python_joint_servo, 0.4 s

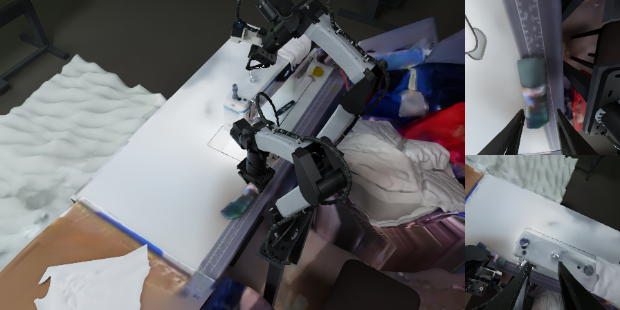R joints -8 76 101 -81 -11 -29, 290 -140 335, 56 12 -82, 38 -92 13, 42. L joints -26 68 39 -62 0 74, 145 66 54, -1 1 -100, -99 17 2, 48. Camera -152 687 1097, 32 -52 -79, -85 -52 0
right.servo_j([-0.135, 1.334, 1.770, -1.419, -0.195, -0.505])
right.gripper.move(0.042)
left.servo_j([-0.445, 1.186, 0.677, -1.078, -0.004, 1.296])
left.gripper.move(0.048)

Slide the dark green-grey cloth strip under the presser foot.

left.servo_j([-0.514, 1.288, 0.586, -0.871, -0.002, 1.246])
